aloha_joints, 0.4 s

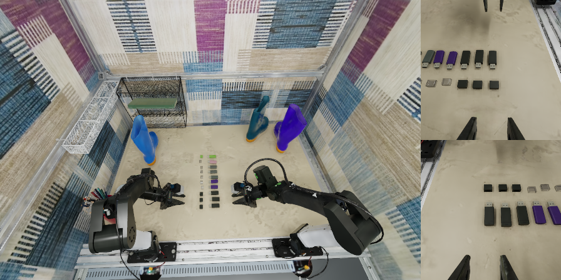R joints 30 78 31 -7 -45 -44, 190 -59 84, -1 82 -58, 100 -1 -3, 30. L joints 5 82 39 -55 56 100, 193 184 96, 0 -83 -55, -100 0 1, 29. Camera -120 53 896, 64 -1 -77, -3 -100 -1
[0.091, 1.425, 0.678, -0.953, 0.976, 1.738, 0.31, 0.519, 1.363, 0.536, -0.121, -0.783, -0.766, 0.32]

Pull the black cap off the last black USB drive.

[0.092, 1.425, 0.678, -0.963, 0.980, 1.743, 0.31, 0.514, 1.339, 0.557, -0.149, -0.806, -0.770, 0.31]
